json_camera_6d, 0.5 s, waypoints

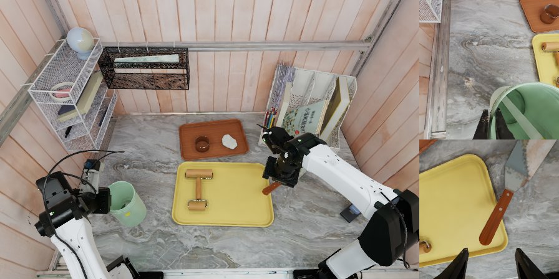R 225 135 818, -1 46 89, 94 31 -15, 54. L -319 163 734, 6 -6 100, 100 3 -5, 9. Camera 880, 0 -63 -78
{"right": {"position": [0.225, 0.135, 0.818], "rotation": [0.346, -0.832, 0.434, 0.938, 0.309, -0.155], "gripper": 0.054}, "left": {"position": [-0.319, 0.163, 0.734], "rotation": [0.030, -0.998, -0.058, 0.998, 0.033, -0.054], "gripper": 0.009}}

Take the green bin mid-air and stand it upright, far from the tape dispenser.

{"right": {"position": [0.251, 0.135, 0.857], "rotation": [0.666, -0.639, 0.385, 0.744, 0.529, -0.408], "gripper": 0.054}, "left": {"position": [-0.383, 0.179, 0.757], "rotation": [-0.102, -0.992, -0.069, 0.989, -0.109, 0.097], "gripper": 0.000}}
